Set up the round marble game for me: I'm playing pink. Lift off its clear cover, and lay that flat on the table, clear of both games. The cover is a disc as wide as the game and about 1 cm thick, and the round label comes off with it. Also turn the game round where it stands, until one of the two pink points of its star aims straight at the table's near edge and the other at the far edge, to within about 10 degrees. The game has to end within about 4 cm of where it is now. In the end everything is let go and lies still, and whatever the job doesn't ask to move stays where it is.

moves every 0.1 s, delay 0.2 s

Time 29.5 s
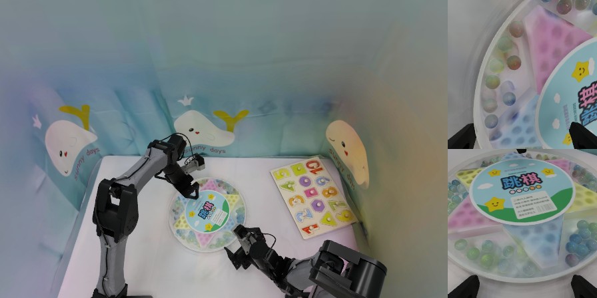C555 R503746327441551563573499569092 L462742371532594486565468431092

R490491500501497503500 L525493465486504491500
R487483502503497506500 L525484466488504491500
R484475504505497509500 L525476466490504490500
R483467506507497511500 L524470467492503489500
R481458508509497513500 L522463468494503489500
R477452506510496514500 L515458467495501489500
R474449505511495515500 L509454465496500489500
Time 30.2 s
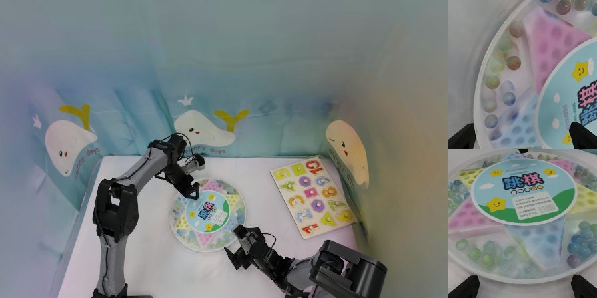C555 R503745327441551562572500569092 L462741371532594487565468431092

R465455503509493512500 L498458461494499489500
R459462502507492510500 L489465459492497490500
R451467501505491508500 L480475457490497490500
R448473499503491506500 L478481455489497491500
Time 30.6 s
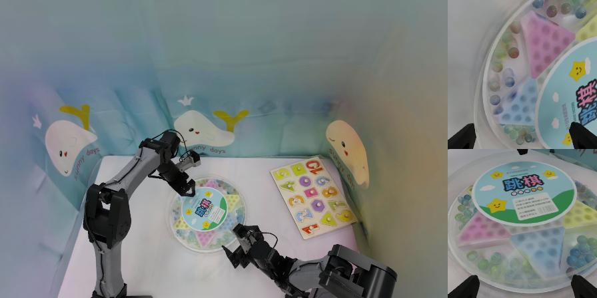C555 R499739327436545563570500571092 L456733370534594493567470432092

R454479498502492505500 L485484456490499490500
R454481497501493504500 L486484456490500490500
R453481497501493504500 L486484456491500490500
R450481497500493504500 L483484456491500489500
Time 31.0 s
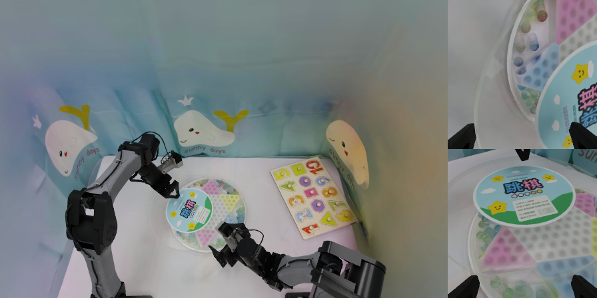C555 R488737327432545558565500576092 L442733366534594494573469439092

R447480496500493504500 L482484455492500489500
R447480496500494504500 L482484455493500489500
R448482495499494503500 L485485455493500489500
R448482495499495504500 L486485456493500489500
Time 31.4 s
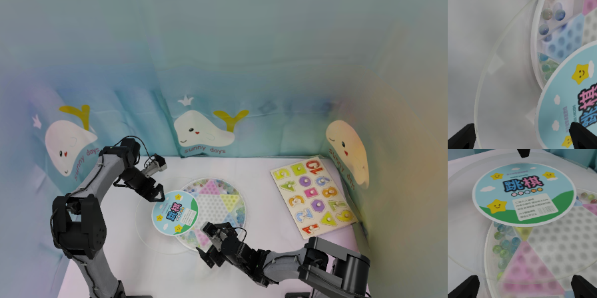C555 R475737326431549553560499580092 L428733363535594496576469443092

R447481494499495504500 L486486456493500489500
R448481494499495505500 L488487456493501489500
R447482493499495505500 L488488454493501489500
R446483493499495505500 L488488454494501489500
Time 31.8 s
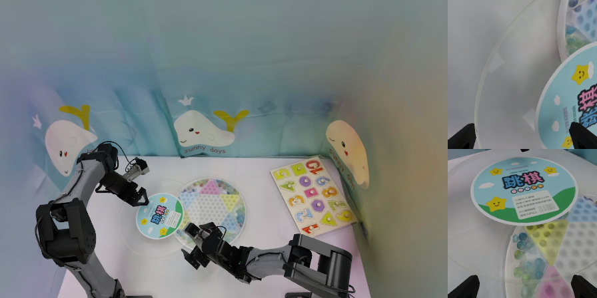C555 R463737325430553549556498583092 L414732359535594500580470447092

R448484493499496505500 L491489454493501489500
R447486492499496505500 L491492457493501488500
R447488492499496505500 L491496459492502488500
R447490492499496505500 L491499460491502487500
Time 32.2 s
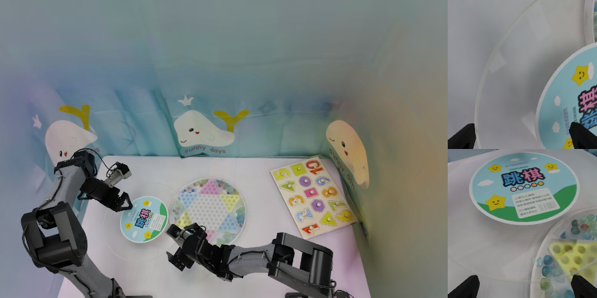C555 R451738323430555545553499585092 L400733356535594504582471450092

R448496491499496505500 L492506461489502486500
R449501491499496505500 L494512462487502484500
R457500493499497506500 L502511465487503484500
R462500493500497506500 L508511467486503484500
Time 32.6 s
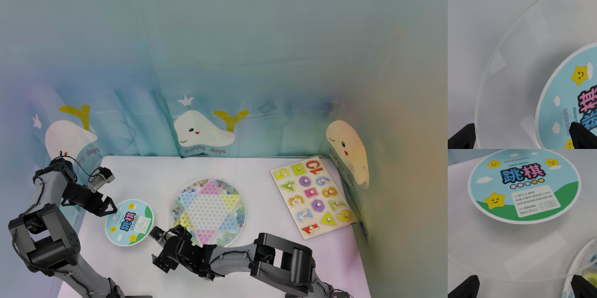C555 R438741322430558542551499586092 L386735353535593507583472452092

R465500494500498506500 L511509468486503484500
R472501494499498505500 L513508474488503486500
R480502493499498504500 L515507477489503488500
R489495491499498503500 L511503487494503493500
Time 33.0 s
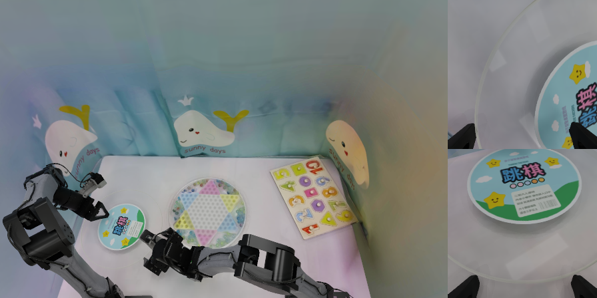C555 R431747321430559540549499587092 L379742351538592505583468453092

R492490489499497502500 L501501497499503499500
R498487486499497502500 L490498505504502505500
R505487482498497501500 L478497515510501511500
R508476483498497500500 L479485515512501513500
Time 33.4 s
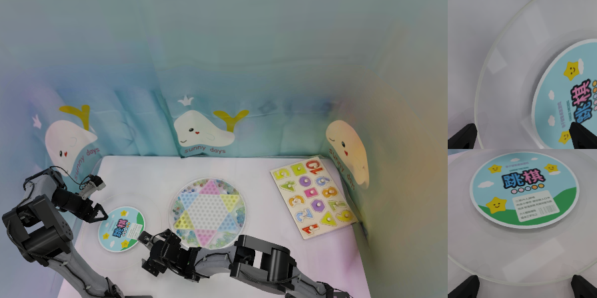C555 R430747320430559540549499587092 L379743351540592503582466453092

R511464486498497500500 L482472513513502513500
R519453490497499498500 L487454507514502514500
R529451493496500495500 L489438504516501515500
R544456497494502491500 L492431500516501516500
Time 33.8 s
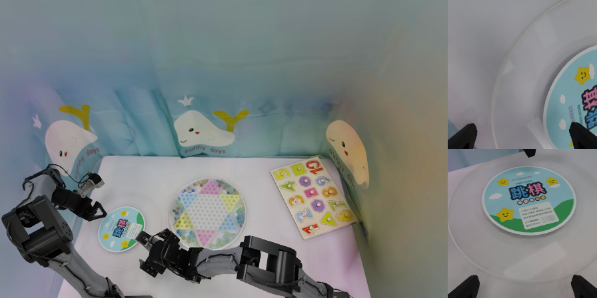C555 R431736319427556540548500588092 L376741354534593510583475450092

R556465500493504487500 L496433496515501514500
R561482503492505484500 L499447492510501511500
R559498503491505483500 L500461490507501509500
R552511500491504483500 L499472491505500507500
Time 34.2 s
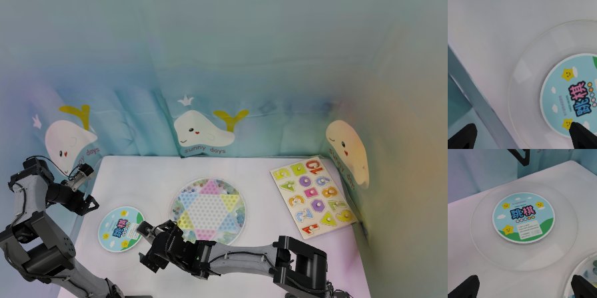C555 R440715320428556541551502586092 L375722356524594526585493447092

R546517497491503484500 L499477491504500507500
R536517494492502486500 L498480493503500506500
R532513494493501489500 L497482493503500506500
R529511494494501490500 L497483494503500506500
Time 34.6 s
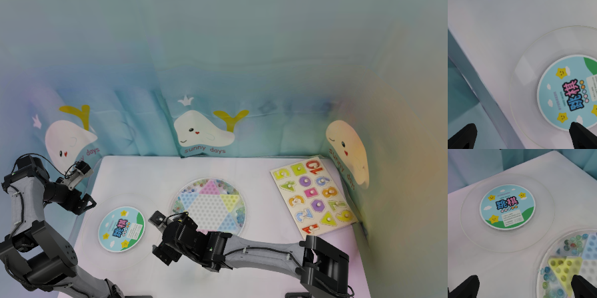C555 R450713322435563543555501583092 L376717354522593529585496447092

R528509494494501492500 L497482494504500507500
R526508494494501492500 L497482495504500507500
R525509494494501492500 L497482495504500507500
R524510494494501492500 L497484495503500506500
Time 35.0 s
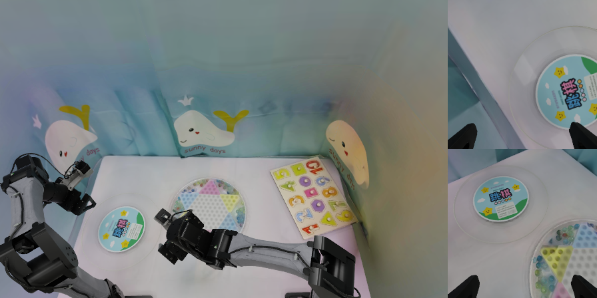C555 R455712323438566543557500582092 L376716354521593529585497447092

R523509494494501493500 L497485495503500506500
R522507494494501494500 L497484495503500506500
R519507493495500494500 L496484495504500506500
R517509492495500494500 L496485495504500506500
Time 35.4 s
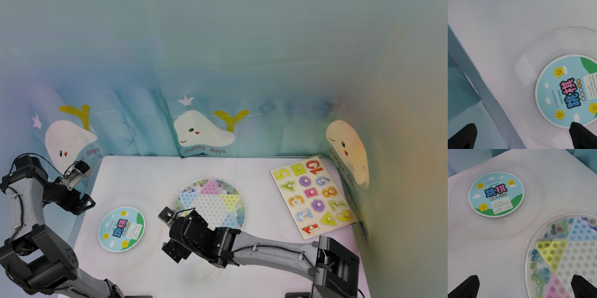C555 R457712323441568543559500581092 L376715354521593529585497447092

R515511491495499494500 L496485496503500506500
R514510491495499495500 L496486496503500506500
R514510492495499495500 L496487496503500506500
R514509492496499495500 L496487496503500506500
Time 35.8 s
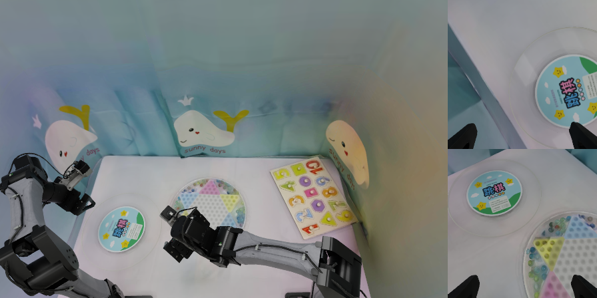C555 R458712323441569543559500581092 L377715354521593530585498447092

R514509492496499495500 L496487496503500506500
R513509492496499495500 L496487496503500506500
R513510492496499495500 L495487496503500506500
R513509492495499495500 L495487496503500506500
R513509492495499495500 L496488497503500505500
R513509492495499495500 L496491497502500504500
R513509492496499496500 L496492497502500504500
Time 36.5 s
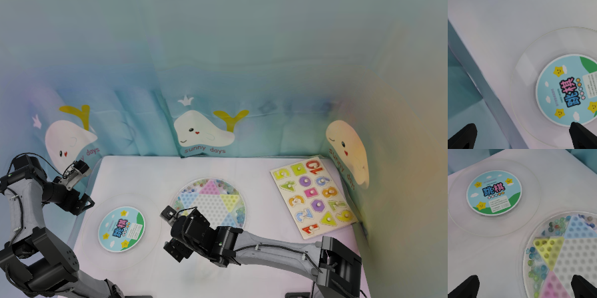C555 R459712324442569543559500581092 L376713353519593531585500447092

R513508492496499496500 L496492498502500504500
R512508493496499496500 L496492498502500504500
R510508494496499496500 L496492498502500504500
R510508494497500496500 L496492498502500504500
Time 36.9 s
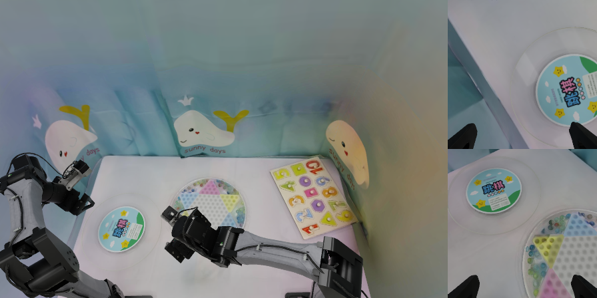C555 R459712323442569542559500581092 L376713353519593531585500447092

R509508494497500496500 L496492497502500504500
R509508494497500496500 L497493498502500504500
R508508493497499497500 L498495499501500503500
R508507493497499497500 L498498500
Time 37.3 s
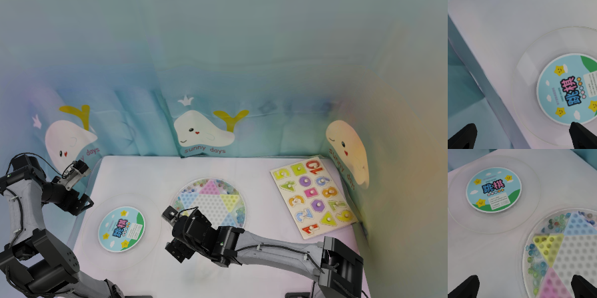C555 R460712323442570542559500581092 L376712353517593532585502447092

R508507493497499497500
R508507494497499497500
R508507494497499497500
R508507494497499497500
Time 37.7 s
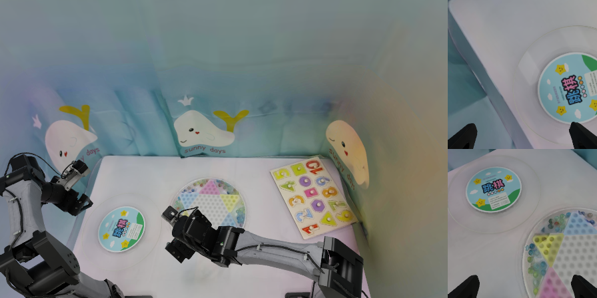C555 R460713323442570542559501581092 L376712353516593532585503448092

R508507494497499497500
R508507494497499497500
R508507495498500497500
R506505496498500497500
R504503498
R502502498
hold
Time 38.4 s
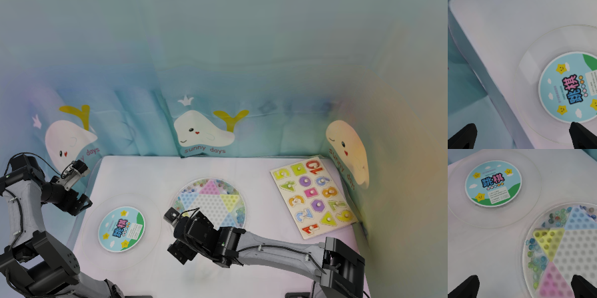C555 R462714322444572540559501581092 L375712353516593532585503448092

hold
hold
hold
hold
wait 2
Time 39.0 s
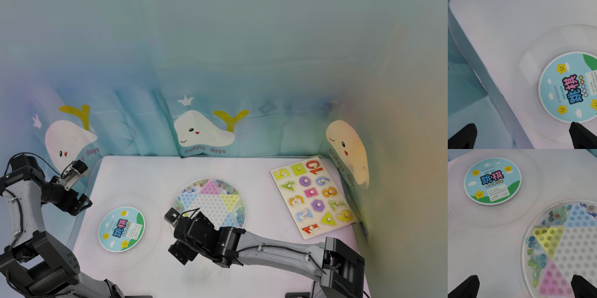C555 R462714322444573540559501581092 L375711353516593532585503447092

hold
hold
hold
hold
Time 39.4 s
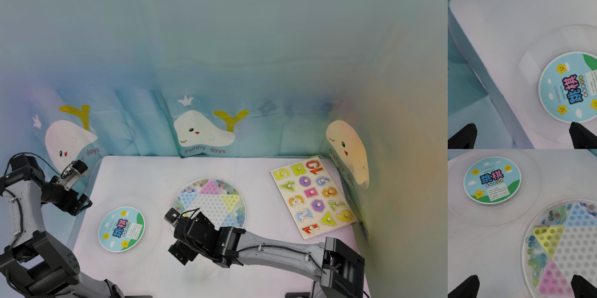C555 R462715322445573540559501581092 L375711353516593532585503447092

hold
hold
hold
hold
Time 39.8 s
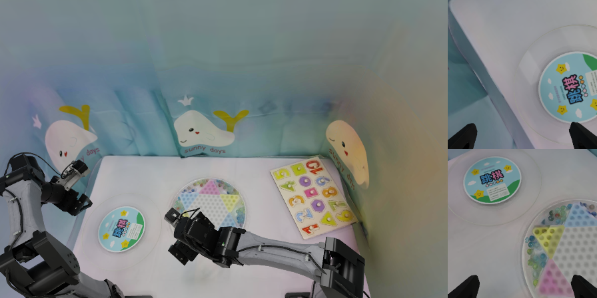C555 R462715322445573540559501581092 L375711353516593532585503447092

done
